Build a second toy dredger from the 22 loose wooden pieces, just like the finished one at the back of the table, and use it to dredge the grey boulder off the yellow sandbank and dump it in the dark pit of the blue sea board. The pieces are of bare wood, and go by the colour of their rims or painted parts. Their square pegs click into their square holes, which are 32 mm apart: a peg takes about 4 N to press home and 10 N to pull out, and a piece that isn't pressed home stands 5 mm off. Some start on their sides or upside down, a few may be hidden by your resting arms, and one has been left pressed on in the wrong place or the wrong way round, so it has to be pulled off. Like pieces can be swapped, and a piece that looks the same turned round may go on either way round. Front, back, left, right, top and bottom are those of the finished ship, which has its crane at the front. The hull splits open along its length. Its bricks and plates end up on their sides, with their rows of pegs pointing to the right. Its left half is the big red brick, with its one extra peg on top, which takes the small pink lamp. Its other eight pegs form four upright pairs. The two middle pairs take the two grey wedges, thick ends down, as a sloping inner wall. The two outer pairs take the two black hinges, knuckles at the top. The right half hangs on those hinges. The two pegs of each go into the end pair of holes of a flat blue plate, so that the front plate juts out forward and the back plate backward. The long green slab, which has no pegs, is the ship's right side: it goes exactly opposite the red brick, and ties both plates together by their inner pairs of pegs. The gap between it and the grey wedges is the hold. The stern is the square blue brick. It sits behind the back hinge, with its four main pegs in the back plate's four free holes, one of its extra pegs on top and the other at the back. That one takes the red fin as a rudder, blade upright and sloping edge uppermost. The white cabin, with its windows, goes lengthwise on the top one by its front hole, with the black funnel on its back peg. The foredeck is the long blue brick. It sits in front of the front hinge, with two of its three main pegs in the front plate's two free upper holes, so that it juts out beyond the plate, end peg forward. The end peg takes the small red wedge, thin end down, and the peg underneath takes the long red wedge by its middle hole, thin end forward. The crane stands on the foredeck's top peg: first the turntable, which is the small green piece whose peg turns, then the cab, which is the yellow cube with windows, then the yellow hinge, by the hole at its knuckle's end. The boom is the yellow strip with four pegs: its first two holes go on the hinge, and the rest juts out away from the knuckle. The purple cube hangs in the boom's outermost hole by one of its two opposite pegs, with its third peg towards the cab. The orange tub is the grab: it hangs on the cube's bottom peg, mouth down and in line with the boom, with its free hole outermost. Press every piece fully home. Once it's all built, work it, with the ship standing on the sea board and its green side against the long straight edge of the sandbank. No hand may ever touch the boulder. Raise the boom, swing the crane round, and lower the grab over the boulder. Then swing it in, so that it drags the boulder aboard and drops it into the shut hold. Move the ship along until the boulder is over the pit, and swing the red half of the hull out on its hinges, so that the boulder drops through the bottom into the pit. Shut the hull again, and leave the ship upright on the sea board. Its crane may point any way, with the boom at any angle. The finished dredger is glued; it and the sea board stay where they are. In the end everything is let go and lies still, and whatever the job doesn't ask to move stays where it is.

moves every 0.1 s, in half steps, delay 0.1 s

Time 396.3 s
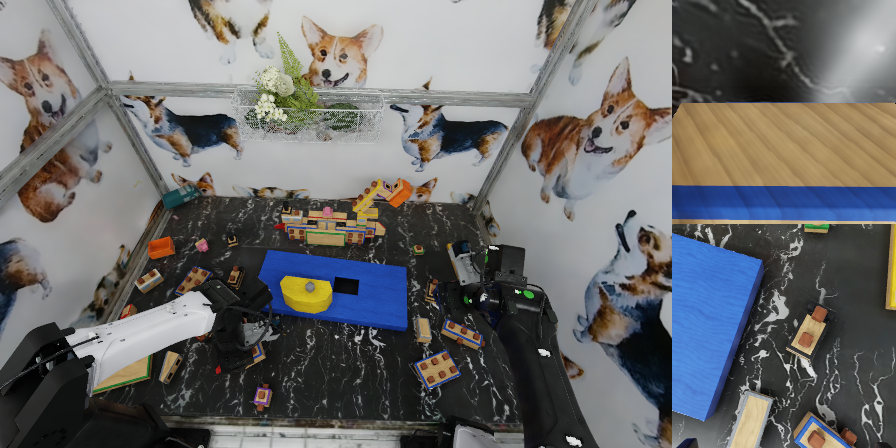C550 R572663334491585551598499518077 L443692306489599494545500411063

R516508438471508496500 L448530465486496529490
R507500464484504498500 L458532470488498522490
R502496482491502501500 L467530476491500518490
R500494490 L472530480491500516490
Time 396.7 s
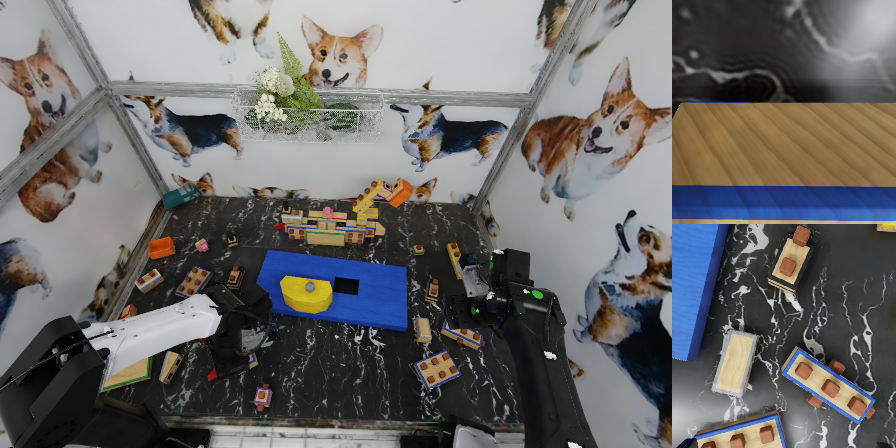C550 R575665324497592538599497513077 L439696304481598491548501412063

R501492494 L475522481493500514490
R501492497 L475514481493500514490
R500494500 L474506479493500514490
L473506477490500514490
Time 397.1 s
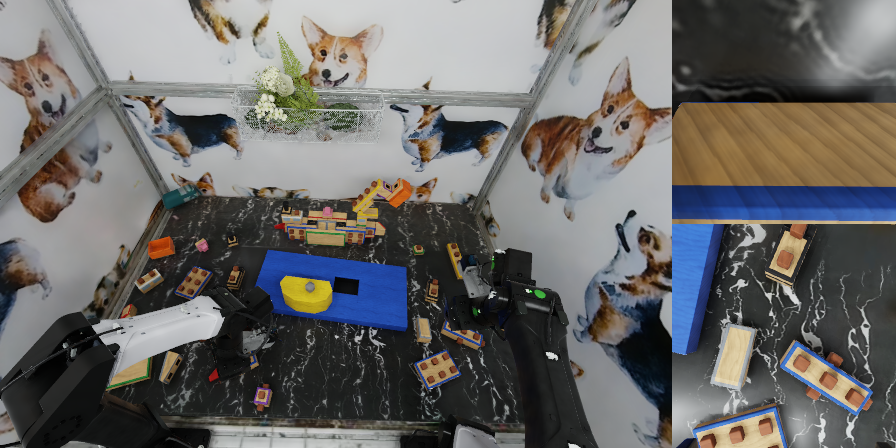C550 R576665324498593537599497512077 L439699304480598491548502412063

L473504475490500514490
R496502501 L473504475490502514490
R497502502 L474504476490502514490
L479502480491500511490
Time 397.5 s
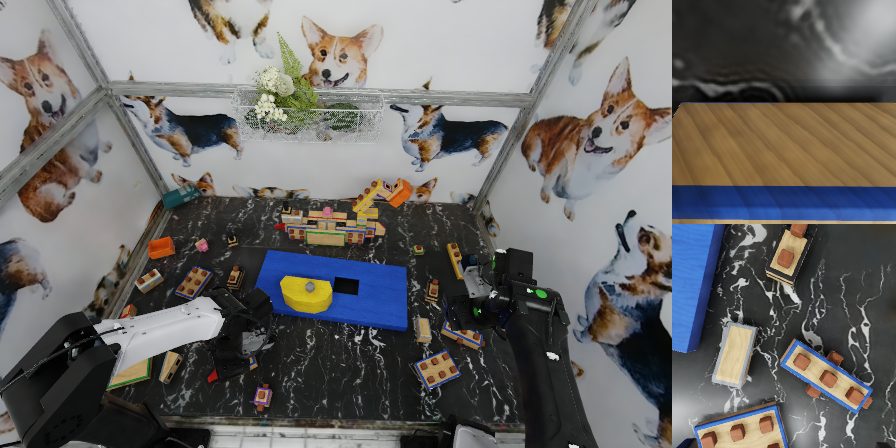C550 R576664323497593537599498513077 L438699304478597490548502412063

L487500487493500507490
L489500491494500506490
L493500493
L494500494
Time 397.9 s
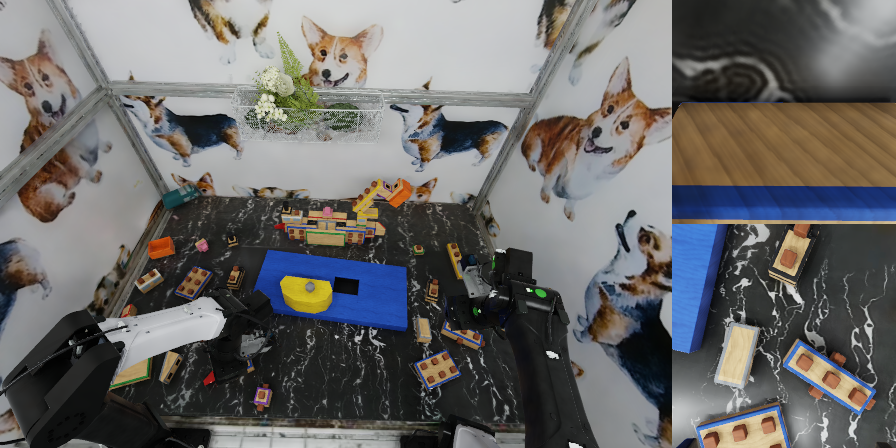C550 R575665323497593537599499513077 L436699302475596488548501412063

hold
hold
R477488527506484501486 L499500498500500500522
R455476555508470502486 L499500498500500500522
